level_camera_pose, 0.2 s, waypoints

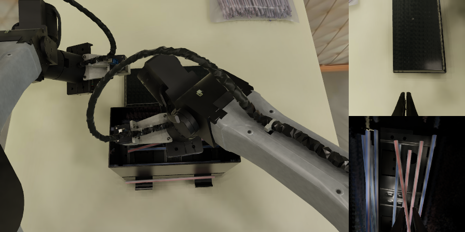R 7 561 185, -19 97 13, -16 -17 97, 12. L -138 585 334, 51 80 30, 3 33 -94, 4. Camera 670, 2 93 37, 100 -2 0
R502640296481597513484483597012 L465646333551580530503533406004

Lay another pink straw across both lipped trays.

R502640296481597512483484597013
